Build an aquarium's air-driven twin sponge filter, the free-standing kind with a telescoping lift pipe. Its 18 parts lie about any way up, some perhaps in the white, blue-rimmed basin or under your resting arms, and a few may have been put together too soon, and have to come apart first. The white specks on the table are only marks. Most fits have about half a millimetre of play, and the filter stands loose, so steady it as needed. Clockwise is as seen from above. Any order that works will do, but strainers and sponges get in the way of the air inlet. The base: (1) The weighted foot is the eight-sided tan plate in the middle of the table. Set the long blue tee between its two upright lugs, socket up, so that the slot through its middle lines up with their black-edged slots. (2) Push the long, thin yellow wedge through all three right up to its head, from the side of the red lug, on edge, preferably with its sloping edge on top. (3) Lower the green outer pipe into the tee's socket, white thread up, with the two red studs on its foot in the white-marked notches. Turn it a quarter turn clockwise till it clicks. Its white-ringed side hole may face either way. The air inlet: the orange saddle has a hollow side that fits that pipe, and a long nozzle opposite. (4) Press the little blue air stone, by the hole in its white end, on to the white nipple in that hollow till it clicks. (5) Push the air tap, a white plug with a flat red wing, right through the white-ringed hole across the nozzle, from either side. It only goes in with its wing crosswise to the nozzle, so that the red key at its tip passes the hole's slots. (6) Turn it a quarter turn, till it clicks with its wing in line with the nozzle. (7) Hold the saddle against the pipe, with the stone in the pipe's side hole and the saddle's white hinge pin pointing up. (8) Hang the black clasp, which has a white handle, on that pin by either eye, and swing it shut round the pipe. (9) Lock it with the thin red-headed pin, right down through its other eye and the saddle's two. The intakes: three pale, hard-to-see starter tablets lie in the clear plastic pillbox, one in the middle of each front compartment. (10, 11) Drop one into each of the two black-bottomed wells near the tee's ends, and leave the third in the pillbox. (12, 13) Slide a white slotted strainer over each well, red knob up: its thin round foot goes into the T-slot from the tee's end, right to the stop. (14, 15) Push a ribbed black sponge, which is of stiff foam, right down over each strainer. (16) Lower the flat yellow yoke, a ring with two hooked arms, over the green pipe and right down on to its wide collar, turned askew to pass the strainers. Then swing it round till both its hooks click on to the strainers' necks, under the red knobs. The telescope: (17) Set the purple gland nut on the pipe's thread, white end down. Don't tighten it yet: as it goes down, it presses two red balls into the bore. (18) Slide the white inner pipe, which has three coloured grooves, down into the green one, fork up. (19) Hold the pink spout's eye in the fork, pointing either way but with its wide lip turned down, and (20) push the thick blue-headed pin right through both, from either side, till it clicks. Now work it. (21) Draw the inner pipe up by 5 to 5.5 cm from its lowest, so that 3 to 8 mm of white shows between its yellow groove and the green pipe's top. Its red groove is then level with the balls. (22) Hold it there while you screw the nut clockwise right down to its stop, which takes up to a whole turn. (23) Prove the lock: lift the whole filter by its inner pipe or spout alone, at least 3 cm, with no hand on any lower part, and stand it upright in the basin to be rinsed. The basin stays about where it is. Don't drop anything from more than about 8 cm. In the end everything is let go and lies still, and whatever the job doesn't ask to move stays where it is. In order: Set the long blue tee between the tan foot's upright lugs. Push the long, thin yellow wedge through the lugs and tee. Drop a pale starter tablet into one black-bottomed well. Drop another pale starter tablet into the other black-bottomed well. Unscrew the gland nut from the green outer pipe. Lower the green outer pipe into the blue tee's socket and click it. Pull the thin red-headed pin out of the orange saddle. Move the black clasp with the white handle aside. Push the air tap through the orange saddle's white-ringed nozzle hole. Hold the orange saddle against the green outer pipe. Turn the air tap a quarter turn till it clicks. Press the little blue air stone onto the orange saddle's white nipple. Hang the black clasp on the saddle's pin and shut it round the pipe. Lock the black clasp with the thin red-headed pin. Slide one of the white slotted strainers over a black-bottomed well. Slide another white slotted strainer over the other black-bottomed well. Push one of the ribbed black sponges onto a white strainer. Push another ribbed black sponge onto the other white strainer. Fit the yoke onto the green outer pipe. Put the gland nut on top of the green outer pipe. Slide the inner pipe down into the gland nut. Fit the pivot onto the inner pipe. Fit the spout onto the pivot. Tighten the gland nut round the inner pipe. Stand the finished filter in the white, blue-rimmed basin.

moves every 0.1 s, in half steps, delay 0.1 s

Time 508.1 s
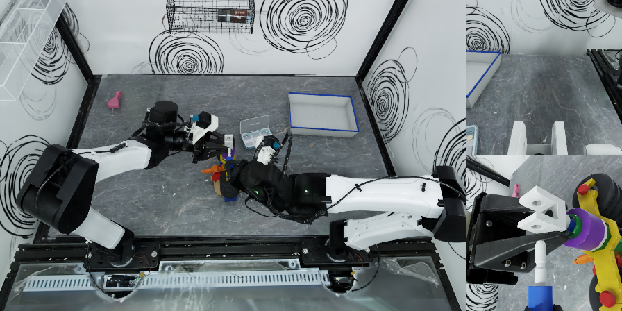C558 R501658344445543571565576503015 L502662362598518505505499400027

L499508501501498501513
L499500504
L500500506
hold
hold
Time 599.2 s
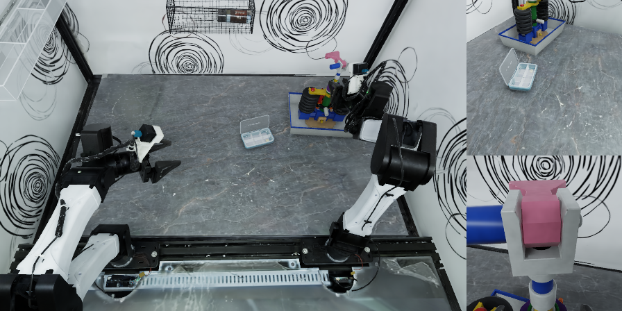C558 R590662427473514595596502527050 L465659353584530546547501412065

R516476413511508497525
R512478417510506498514
R510480417508506497520
R506484419508506497520
R503492422507506498511
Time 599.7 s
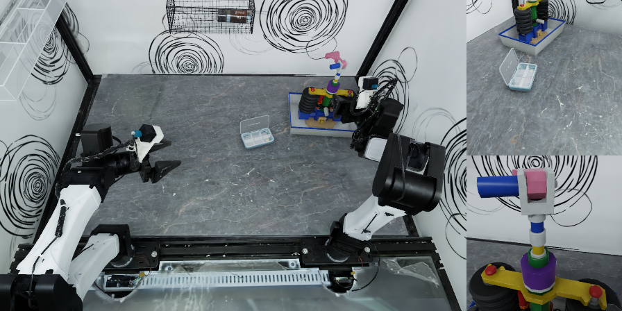C558 R594661411480513597598501520093 L465659353584530546547501412065

R498492445507504498500
R499494456507504498500
R499496459505502497500
R502498456505504497500
R501492460505504497500
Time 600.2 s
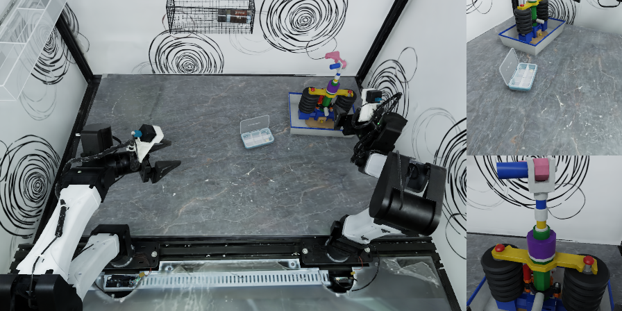C558 R595662402483512598599501517093 L465659353584530546547501412065

R497494468
R497498470
R498502472
R498506472
R496504472501502499500
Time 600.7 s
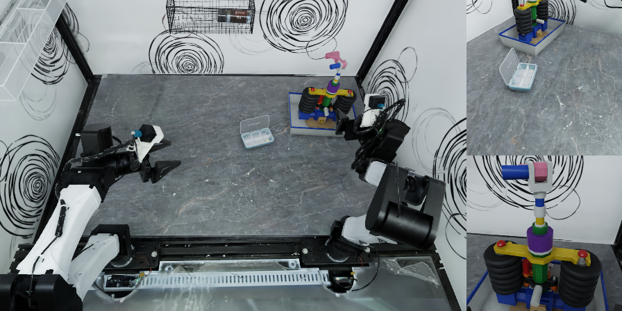C558 R595661398484511598599500516093 L465659353584530546547501412065

R494504476
R495506482
R498506487
R500508492
R500506492
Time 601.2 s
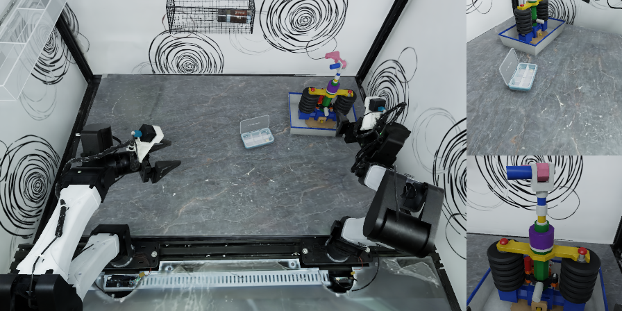C558 R595661396485510598599499515093 L465659353584530546547501412065

R500506492
R500504492
R500500494
hold
hold
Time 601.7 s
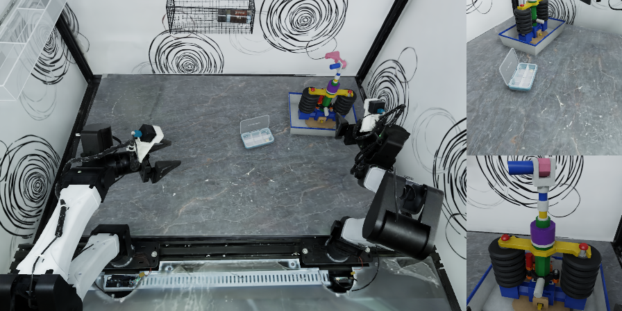C558 R594661395485510598599500515093 L465659353584530546547501412065

hold
hold
hold
hold
hold
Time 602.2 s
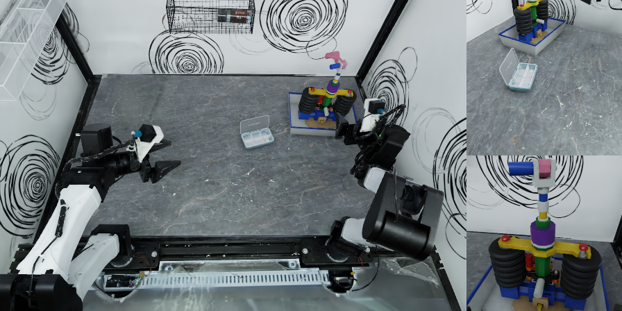C558 R594661395485510598599500515093 L465659353584530546547501412065

hold
hold
hold
hold
hold
